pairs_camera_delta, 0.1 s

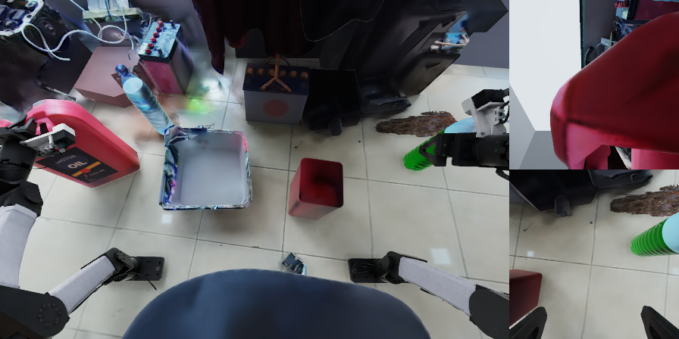R 446 -47 478, 1 -12 99, 100 1 -1, 92. L -555 -132 517, -8 -91 41, 6 41 91, 13. Camera 749, -1 -37 -93

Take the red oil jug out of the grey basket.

R: position x=+0 y=+0 z=+0 | L: position x=-2 y=+1 z=+2 rotation rx=+1.7 ry=-1.9 rz=+0.7 grip=-13
